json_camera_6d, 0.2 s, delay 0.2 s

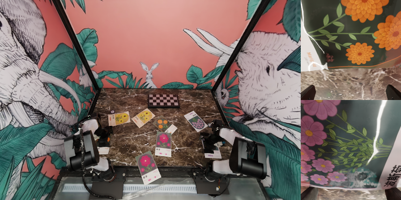R 367 321 867, -23 61 76, -6 77 -64, 89. L -282 277 862, 24 60 76, 0 -78 62, 94. Camera 883, 1 -64 -77
{"right": {"position": [0.367, 0.321, 0.867], "rotation": [0.971, 0.192, 0.141, -0.060, 0.769, -0.636], "gripper": 0.089}, "left": {"position": [-0.282, 0.277, 0.862], "rotation": [-0.972, 0.147, 0.184, -0.001, -0.784, 0.621], "gripper": 0.094}}

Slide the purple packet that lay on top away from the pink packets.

{"right": {"position": [0.444, 0.321, 0.870], "rotation": [0.981, 0.126, 0.148, -0.004, 0.772, -0.636], "gripper": 0.090}, "left": {"position": [-0.280, 0.280, 0.857], "rotation": [-0.975, 0.143, 0.172, -0.002, -0.773, 0.634], "gripper": 0.094}}
